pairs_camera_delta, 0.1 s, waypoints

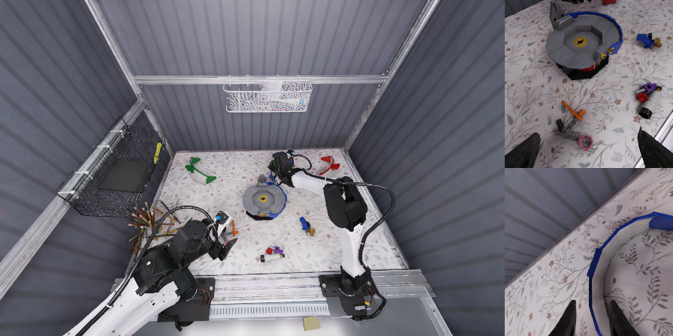R 128 -20 935, -8 -26 96, 78 58 22, 31. L -97 232 607, 53 -4 85, 73 52 -44, 89. Camera 792, -1 -64 -77

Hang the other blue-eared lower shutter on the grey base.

R: position x=-3 y=-4 z=+14 rotation rx=+0.7 ry=-0.6 rz=+0.0 grip=-1 | L: position x=+0 y=+1 z=+0 rotation rx=-0.8 ry=-0.3 rz=+0.4 grip=+1
